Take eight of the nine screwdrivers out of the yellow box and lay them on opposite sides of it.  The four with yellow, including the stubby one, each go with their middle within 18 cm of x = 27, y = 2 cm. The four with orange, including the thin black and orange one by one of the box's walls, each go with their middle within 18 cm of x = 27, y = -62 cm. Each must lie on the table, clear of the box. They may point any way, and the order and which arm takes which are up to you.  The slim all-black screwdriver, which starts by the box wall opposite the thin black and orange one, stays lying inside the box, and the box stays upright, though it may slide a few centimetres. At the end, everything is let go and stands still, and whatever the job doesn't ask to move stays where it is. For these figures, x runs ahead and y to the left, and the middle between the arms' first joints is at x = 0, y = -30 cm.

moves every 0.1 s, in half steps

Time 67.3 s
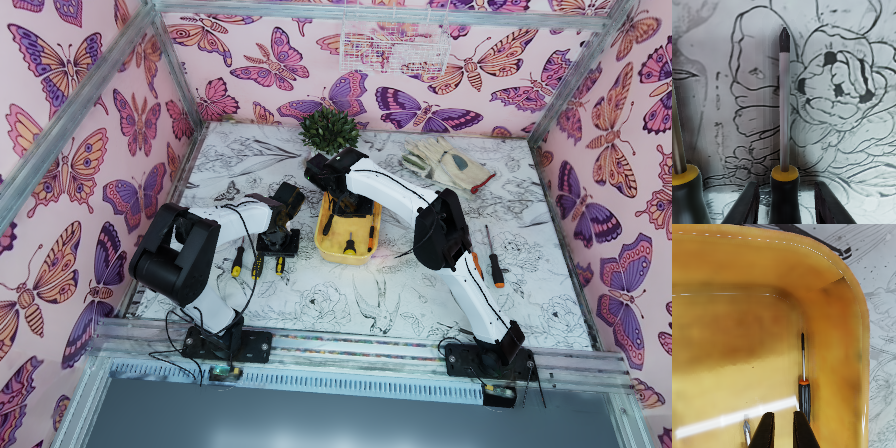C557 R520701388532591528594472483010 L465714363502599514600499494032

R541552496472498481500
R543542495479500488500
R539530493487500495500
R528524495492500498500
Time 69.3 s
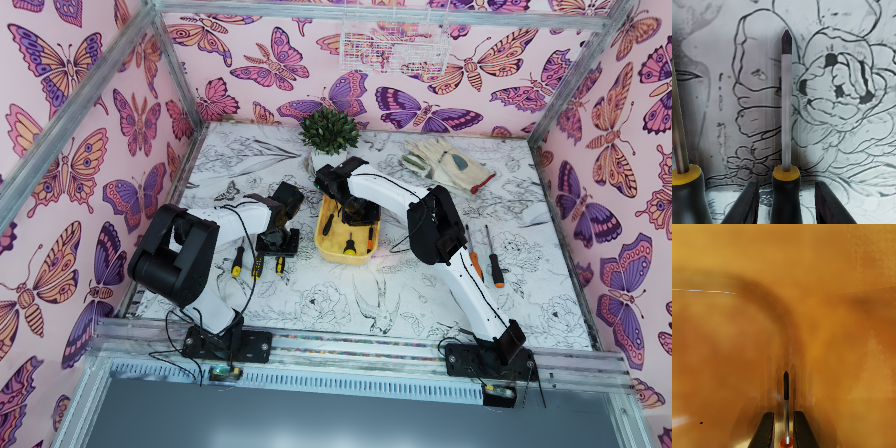C557 R527713389538590519592464487010 L465714363502599514600499494033

hold
hold
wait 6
R503502501
R503504501
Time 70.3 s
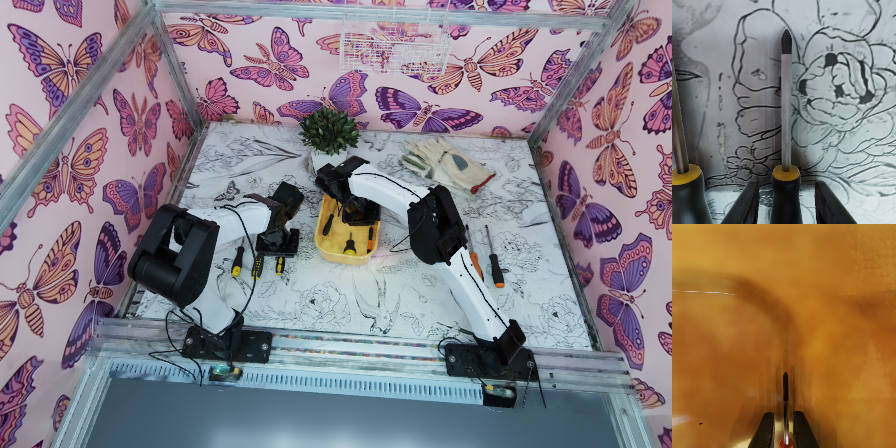C557 R528713389538591518592464487010 L465714363502599514600499494033

R503504501502500499490
R503504501502500499490
hold
R498502497
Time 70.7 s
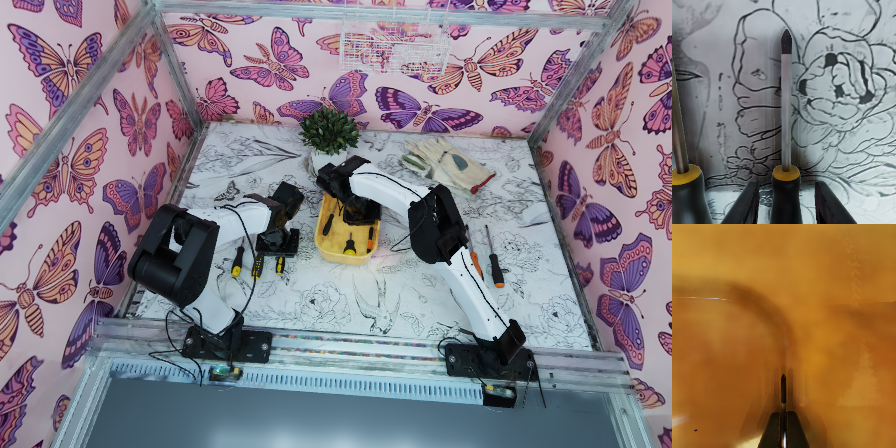C557 R528713389538591518592464486002 L465714363502599514600499494033

R498502497
R494484495
R491468494
R482426491504498502499
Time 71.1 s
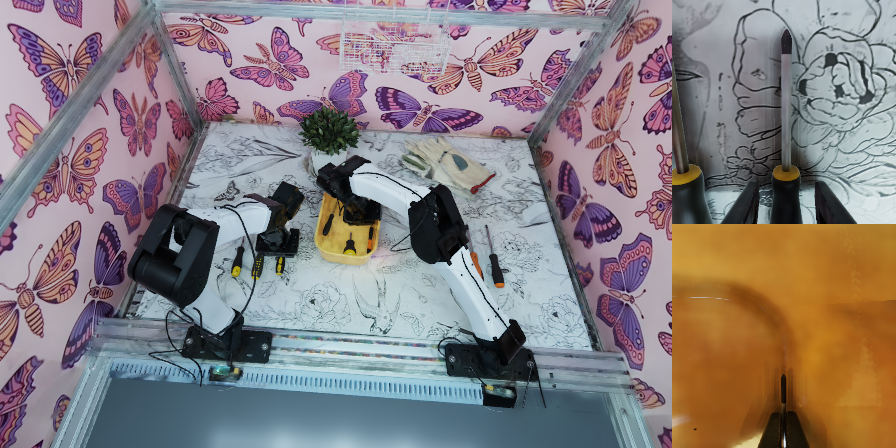C557 R528712390538591518592464486002 L465714363502599514600499494033

R475384488508500504499
R473362482522500514499 L500486500
R476358473532500522499 L500470500
R511374460530498523499 L503430501498500501508
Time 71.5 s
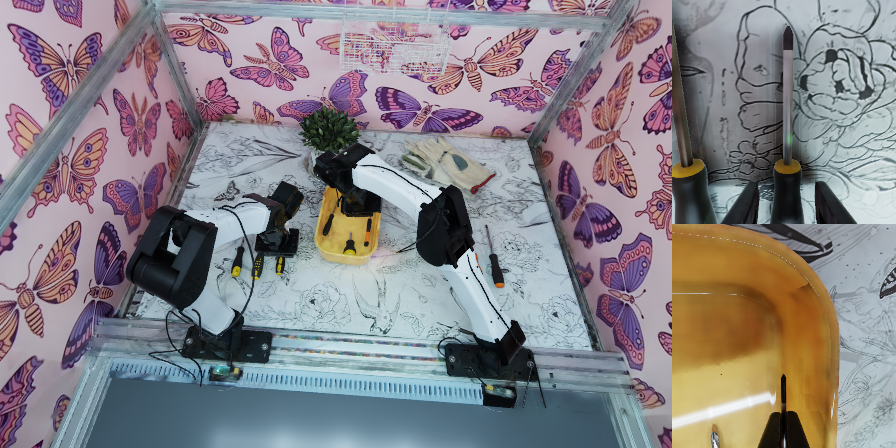C557 R526699387533591524594470484002 L465712363502599514600499494034

R531374474538498530499 L508396504498500501508
R574404480528496529499 L537382508498502501505
R605436483517492527499 L560390499494502502500
R629470486507490527499 L598428490487502506500
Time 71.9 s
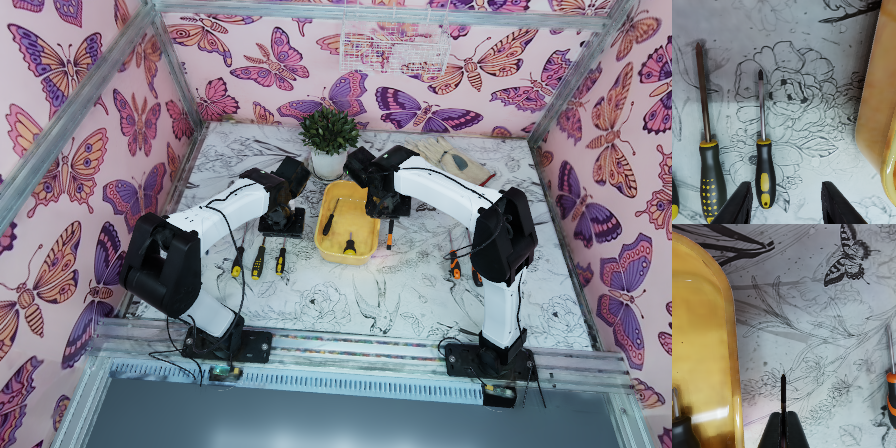C557 R542688379524592530596480482002 L473693367506598519600496491041

R630488483499486527499 L621462489483498507500
R611512481498480528499 L636502493481494511500
R596532484499476530499 L638518499485492510500
R560564492499474527499 L624528504490490510500
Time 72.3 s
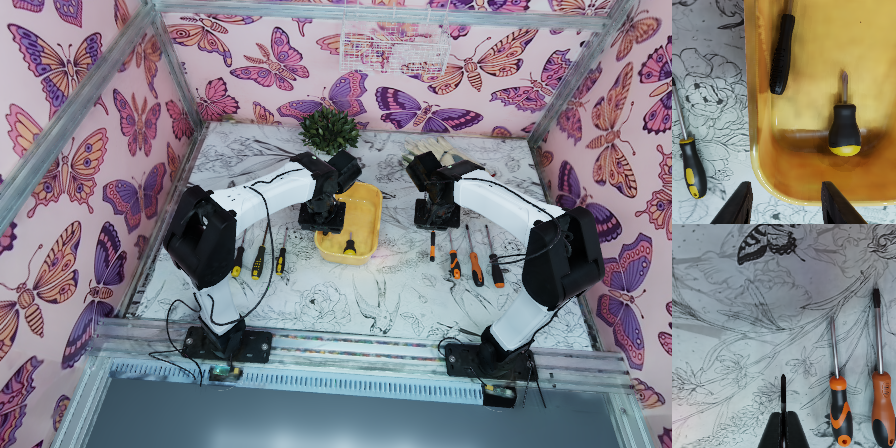C557 R568696372516596522598488484002 L497691368505599512599496488041

R531584503501472526499 L609532507493490507500
R495580518506474523499 L574532505496490508500
R474570530512478521499 L548530503496490508500
R470546538514484517499 L520522501497492507500
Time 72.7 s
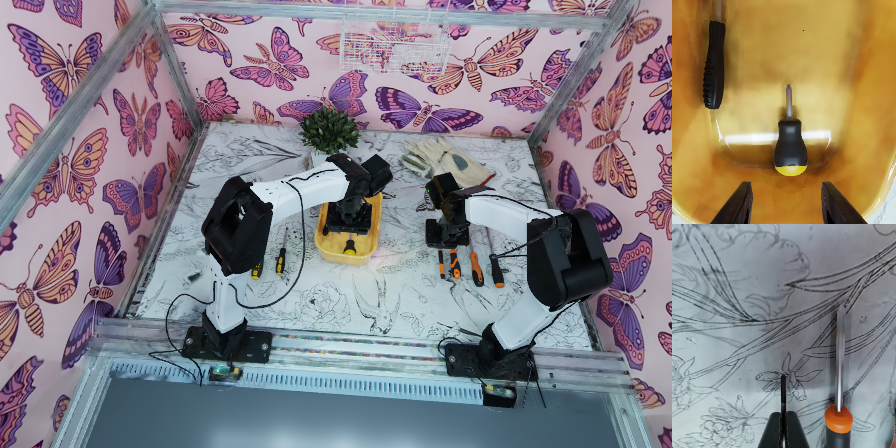C557 R572711369507598518600494492002 L510694369505599510599496490041

R473530535514490513499 L508514502499494506500
R478506532514494510499 L504510499499496506500
R481494528513496508499 L504510499499498506500
R483492524510496508499 L504510499499498506500
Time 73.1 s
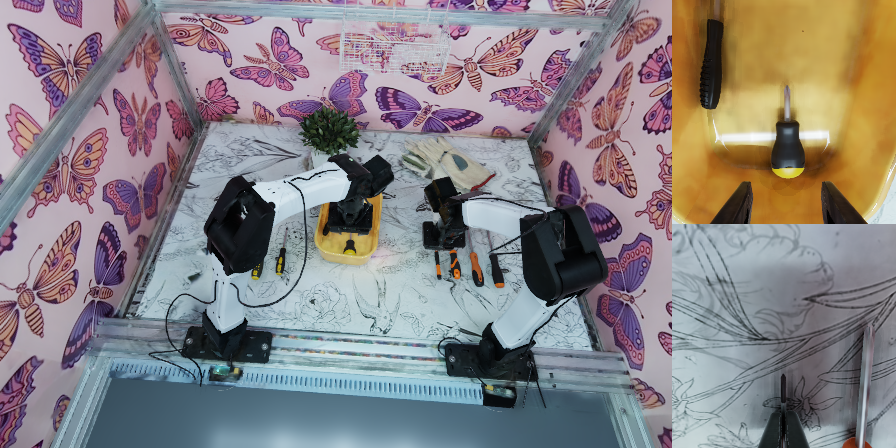C557 R571715371505598520600496494002 L510695369504599510600496492041

R485494520509496506499 L504510499499498506500
R485494517507496507499 L503510501499498506500
R487494516506496505499 L500508500
R489494512505498504499 L497504502
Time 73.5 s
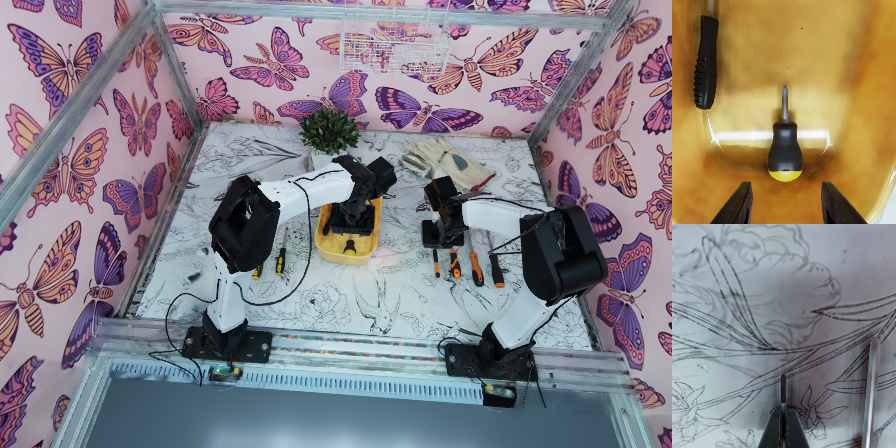C557 R570714373503597523600498495002 L511696368503600509600498492041

R493494507
R495494503
R497496502
R498496501
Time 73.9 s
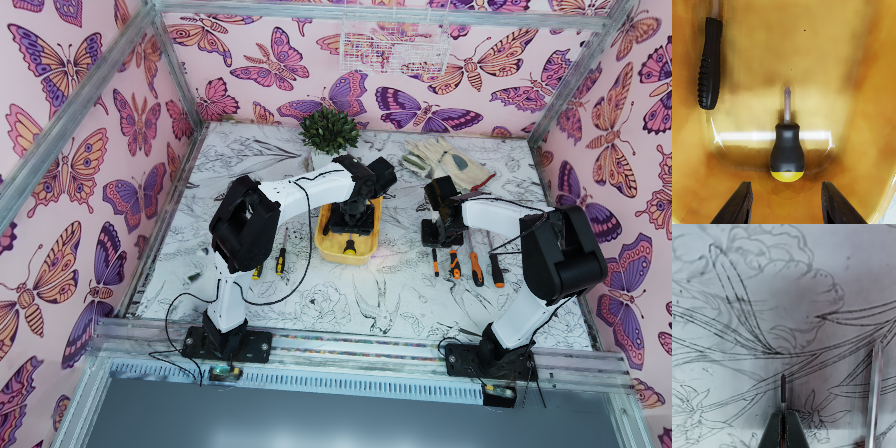C557 R570714373502597524600499495002 L510696369502600509600499493041

R498496501
R498496501
R499496503
R501496502
R499496503
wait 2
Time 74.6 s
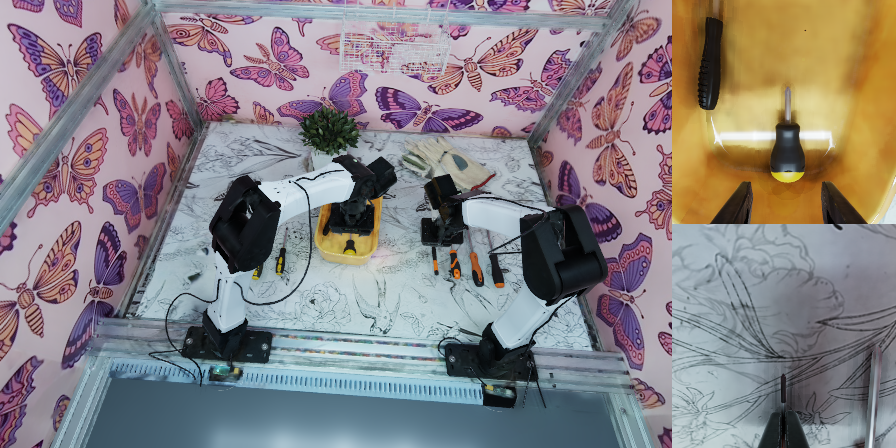C557 R570714374502597524600499495002 L510696369502600509600499493041

hold
hold
hold
R501500497500500500529 L503526501
R502500499500500500529 L504548502
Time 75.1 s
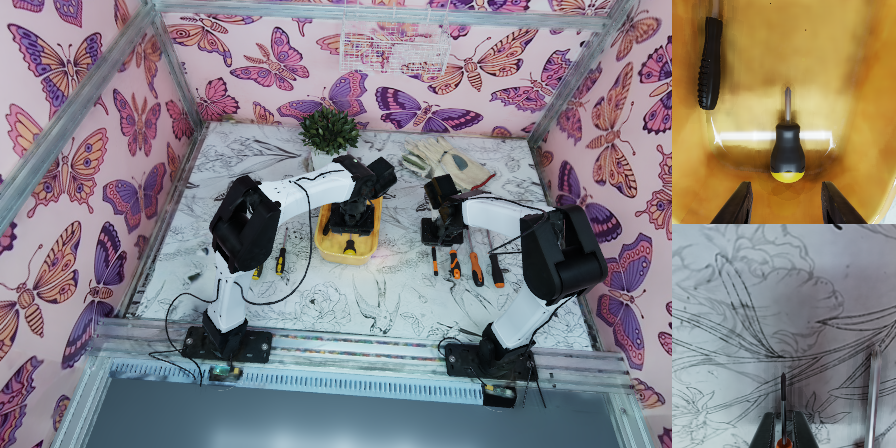C557 R570714374502597524600499495019 L510697369502600509600499493041

R502500499500500500520 L504550502
L501556502
L503548505
L502546506
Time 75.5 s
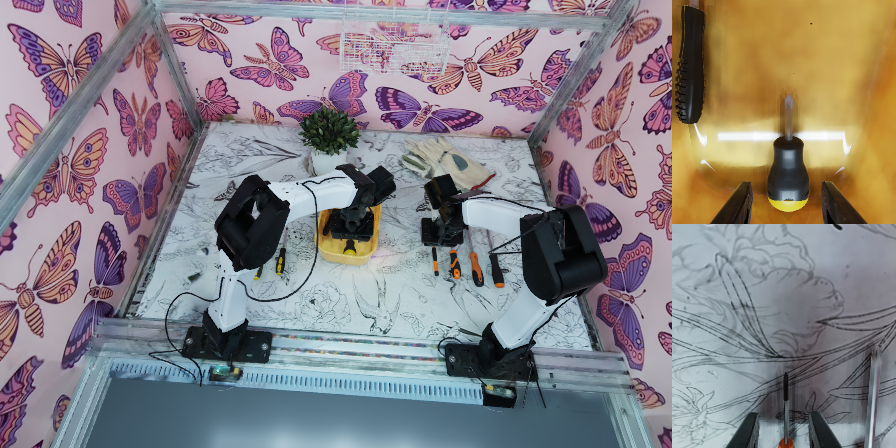C557 R570714374502597524600499495029 L511704369501600508600500493041

L502542506
L502538503
L501532502
L498530501
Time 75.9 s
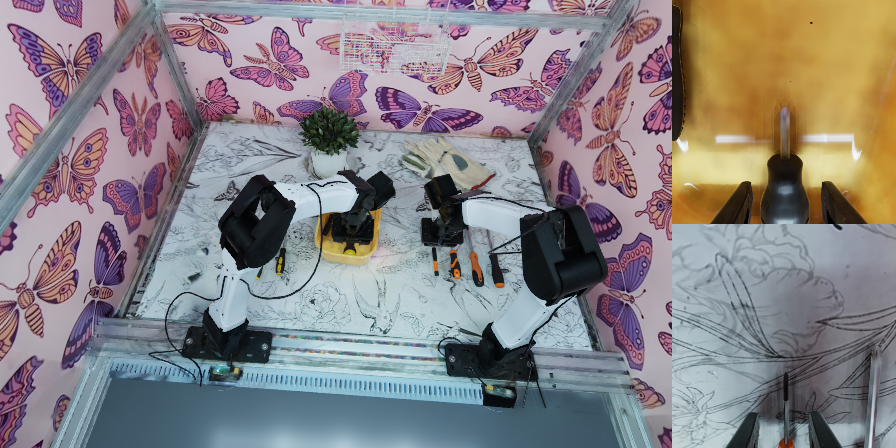C557 R570714374502597524600499495029 L511709369501600509600499492041

L498528501
L497530499
L497528499
L494522499
